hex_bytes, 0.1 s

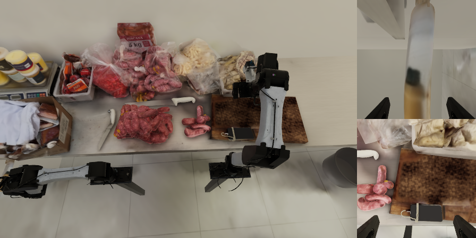R 295 611 480, -2 88 47, 100 -1 6, 95. L -981 979 160, -95 6 32, 6 100 0, 70. Camera 915, -1 87 49, 100 1 0

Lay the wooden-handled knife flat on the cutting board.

8008008008008008000007FC7FB803800800800428
